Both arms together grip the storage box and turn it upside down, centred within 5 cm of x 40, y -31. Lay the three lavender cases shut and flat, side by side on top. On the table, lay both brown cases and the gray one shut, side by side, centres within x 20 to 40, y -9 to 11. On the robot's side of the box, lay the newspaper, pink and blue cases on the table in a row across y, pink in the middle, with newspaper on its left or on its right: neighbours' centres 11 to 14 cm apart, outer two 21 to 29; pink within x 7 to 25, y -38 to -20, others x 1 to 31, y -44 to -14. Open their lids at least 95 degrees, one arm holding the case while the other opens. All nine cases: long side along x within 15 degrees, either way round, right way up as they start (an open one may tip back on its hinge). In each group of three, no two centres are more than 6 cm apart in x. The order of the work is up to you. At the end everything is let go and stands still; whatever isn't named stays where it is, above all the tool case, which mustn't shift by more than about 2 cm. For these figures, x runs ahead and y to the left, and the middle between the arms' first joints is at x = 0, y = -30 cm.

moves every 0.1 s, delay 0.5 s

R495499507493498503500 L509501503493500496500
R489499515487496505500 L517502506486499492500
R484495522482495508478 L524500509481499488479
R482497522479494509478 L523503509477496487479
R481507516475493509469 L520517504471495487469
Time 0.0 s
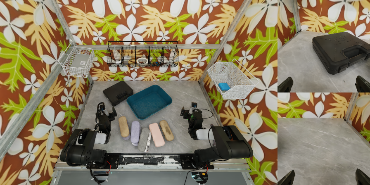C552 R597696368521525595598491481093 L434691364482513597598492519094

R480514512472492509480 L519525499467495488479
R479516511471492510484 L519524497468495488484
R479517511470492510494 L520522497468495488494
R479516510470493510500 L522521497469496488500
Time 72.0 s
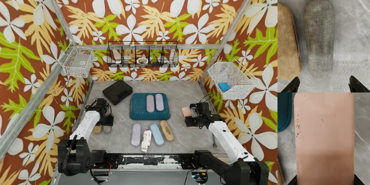C552 R588695337497591542600501505067 L439700334501599516600500498074

L539502493505496500500
L532502494504496500500
L530503496504494500500
L531504497504493500500
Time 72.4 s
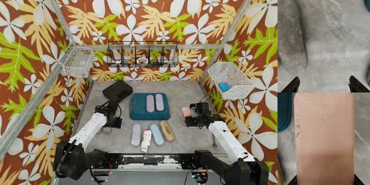C552 R588695337497591542600501505067 L452699331502598518600499493074

L538504496505495500500
L531502498505495500500
L529499501506494500500
L528497503506494499500
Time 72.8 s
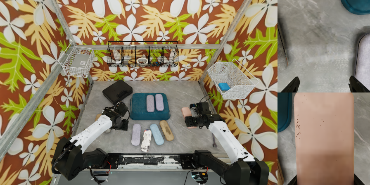C552 R588695337497591542600501505067 L464699328503598522600499491074

L529495504507496499500
L526495503506496498500
L521494504505496499500
L516494504505496499500
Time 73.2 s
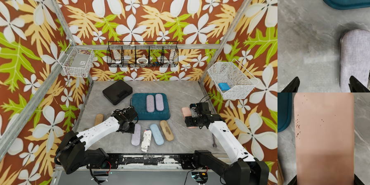C552 R588695337497591542600501505067 L475702325502597523599500490074

L514494504504497499500
L511495503504497499500
L511494503503497500500
L512495502503498500500
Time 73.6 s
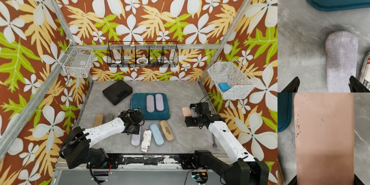C552 R588695337497591542600501505067 L483703324502596527600500491074

L512495502503498500500
L510495502503498500500
L507494502503498500500
L505494503503498500500
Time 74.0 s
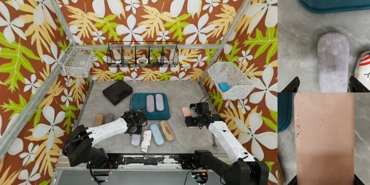C552 R588695337497591542600501505067 L486703325502596529600500492074

L503494503502498500500
L503494503
L503494503
L502495502
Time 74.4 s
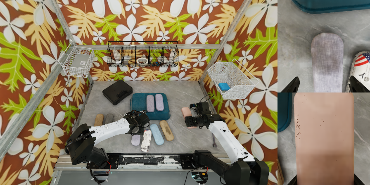C552 R588695337497591542600501505067 L489703324502595530600500491074

L502495502
L502495502
L501495502
L501495502
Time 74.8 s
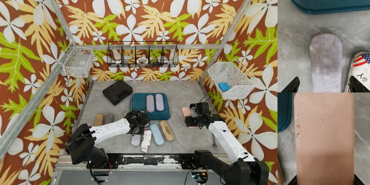C552 R588695337497591542600501505067 L490703324502595531600500492074

L502495502
L502495501
L502495501
L501495502
L501495502
L501495502
L502495501
L502495501
L501496501
L500497500
L500497500
L500498500
L499498500
hold
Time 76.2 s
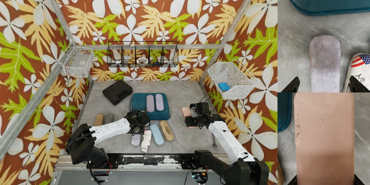C552 R588695337497591542600501505067 L490703325503595531600500492074

L499498499
L498506507500499495516
L497514514500499489516
L497525514499499489509
L500530509499501490500
L508526504501504491500
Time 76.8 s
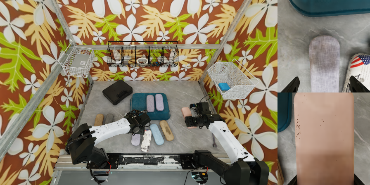C552 R588695337497591542600501505067 L490702325503595532600500493074

L510525503501504493500
L507521502500503496500
L505516502500502497500
L504511501500502497489
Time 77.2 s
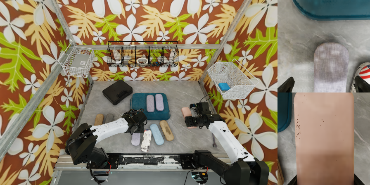C552 R588695337497591542600501505067 L488708328506595531600495497090

L503509499500501498489
L502507498499501499478
L502506497498501499484
L502505496498501500476
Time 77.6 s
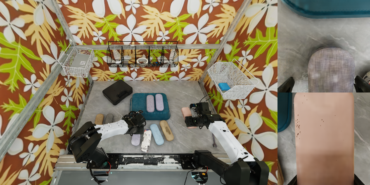C552 R588695337497591542600501505067 L489715329511594532599490495090

L502504496498501500484
L502497496498501500485
L501491497498501500485
L502475497498501500485
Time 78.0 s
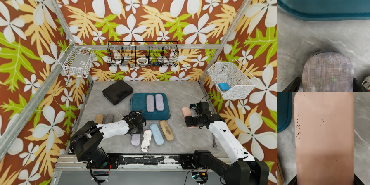C552 R588695337497591542600501505067 L490717330513594533599488495072

L503459497
L505442501
L505432503
L503434512499500499490
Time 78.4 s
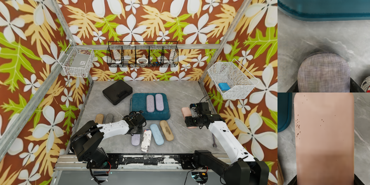C552 R588695337497591542600501505067 L491717330513594533599488495063

L500440519497499501490
L497456525496499502490
L496472528495500504490
L497483526494502504490
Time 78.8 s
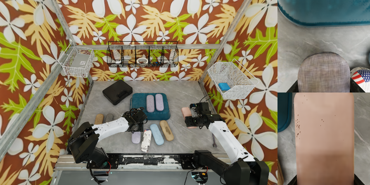C552 R588695337497591542600501505067 L493705332513593533599488495063

L497491514494503503490
L500491519496503501490
L502492525497503501490
L504491537498502500490
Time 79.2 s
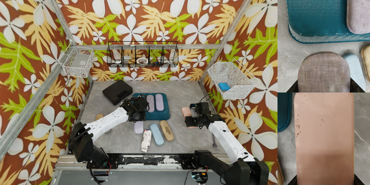C552 R588695337497591542600501505067 L496686340516592537599484497063

L503493528
L502497527498503499490
L503500528498503499490
L505501538498502499490
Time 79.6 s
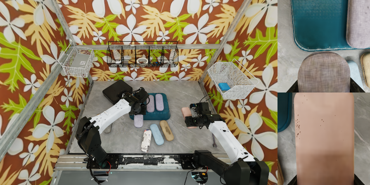C552 R588695337497591542600501505067 L496681350512594533599488499063

L504502529
L503506527
L503509527499503499490
L504511535499503498490
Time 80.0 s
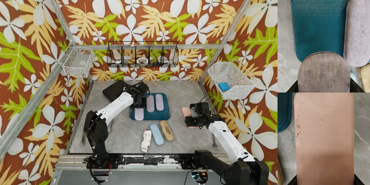C552 R588695337497591542600501505067 L497680361511594533599489499063

L503510527
L503512523
L503512518
L505511520501502498490
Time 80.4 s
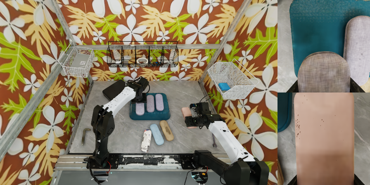C552 R588695337497591542600501505067 L498682372510594532599489500063

L504511520
L504506515501501497490
L504504512502502497490
L504503509502502497490
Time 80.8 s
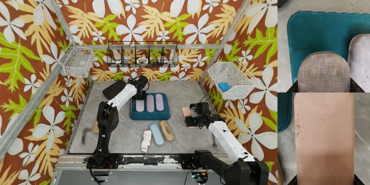C552 R588695337497591542600501505067 L498687380510595531599490501063

L504505509502502497490
L503508508501502497490
L502511506
L501514504
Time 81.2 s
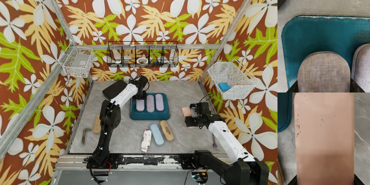C552 R588695337497591542600501505067 L498692384509595530600491500063

L501516502
L502513502
L502510502
L502507502
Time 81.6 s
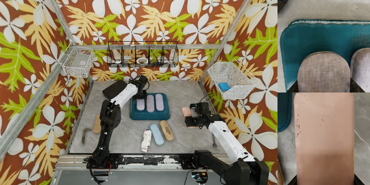C552 R588695337497591542600501505067 L499692387511594532599489500063

L501506502
L501506501
L501506501
L501506501
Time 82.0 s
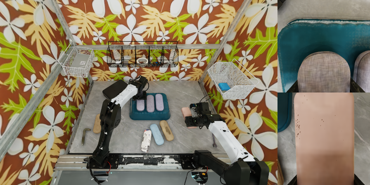C552 R588695337497591542600501505067 L499695387511594532599489500063

L501506501
L501506500
L501506501
L500505500
L500505500
L500504500
L500504500
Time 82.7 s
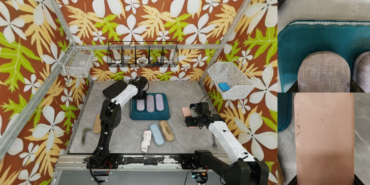C552 R588695337497591542600501505067 L499695387511594533599489500063

L500503500
L500504500
L500504500
L500503500
L500503500
L500503500
L500503500
L500503500
L500503500
L500503500
L500503500
L500503500
L500503500
L500503500
hold
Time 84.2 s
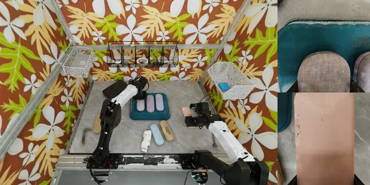C552 R588695337497591542600501505067 L499696387512594532599488499063

hold
hold
hold
L500501500500500500514
hold
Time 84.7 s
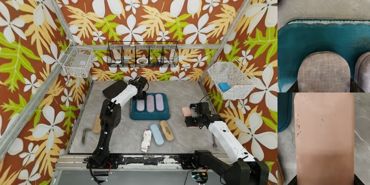C552 R588695337497591542600501505067 L499696387512594532599488498063

L500498500500500500513
L499496499
L499484499499500501506
L499472499500500501505
L500460499
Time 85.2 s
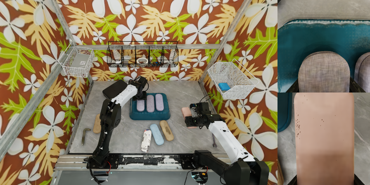C552 R588695337497591542600501505067 L500696387513594532599487498069

L499456495
L506468482497498502500
L512482469494497503500
L519499458492495504500
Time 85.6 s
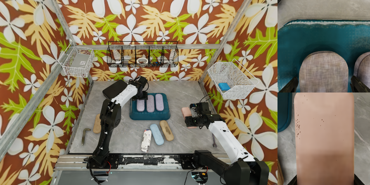C552 R588695337497591542600501505067 L500696387513594532599487498079

L526503454494494503500
L527503455496493502500
L515497467499492501500
L514487473502491499494
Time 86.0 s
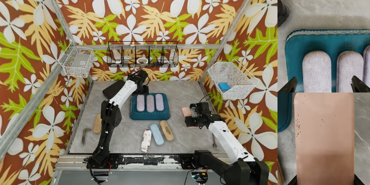C552 R588695337497591542600501505067 L501682389515592535599485498081

L517483473504490498494
L521487468503490498500
L519489471503492498500
L520490470503492498500
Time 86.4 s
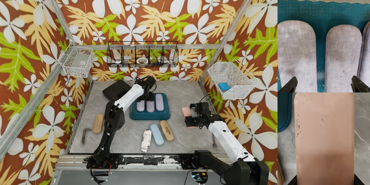C552 R588695337497591542600501505067 L511688375510596526599490500081

L519490471503491498500
L521490470503490498500
L517489475503492498500
L519492472503492498500
